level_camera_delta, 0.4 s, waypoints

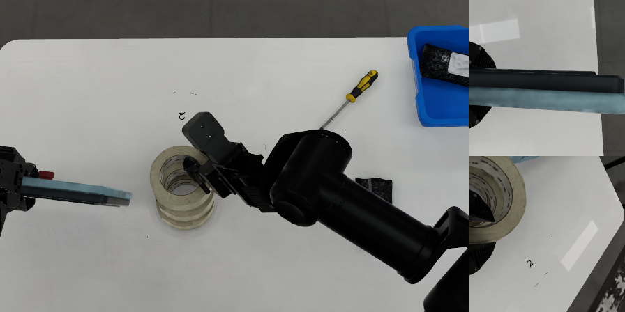R -69 1022 358, -48 77 43, 67 0 74, 24. L -349 951 279, 3 99 17, 12 -17 98, 27. Camera 1154, 0 94 33, 100 0 0

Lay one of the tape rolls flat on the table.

R510500499501501500476 L500500500501502501473
